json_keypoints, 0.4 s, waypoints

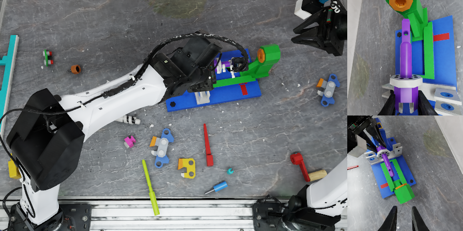R 395 -289 226, 25 65 -72, 96 -25 11, 21. L 371 -95 117, 49 -43 -76, -87 -15 -48, 30. Camera 3 6 815, 32 -1 -95, -1 -100 1
{"right": {"points": [364.7, -366.6, 312.0, 375.5, -283.8, 223.3, 415.0, -294.2, 227.9]}, "left": {"points": [311.8, -43.8, 208.4, 349.4, -98.8, 105.5, 392.3, -91.5, 129.2]}}

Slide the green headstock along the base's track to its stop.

{"right": {"points": [381.2, -398.3, 221.1, 390.9, -302.6, 147.5, 421.0, -313.0, 144.9]}, "left": {"points": [315.0, -45.6, 203.3, 368.5, -96.6, 108.3, 385.5, -93.5, 118.3]}}
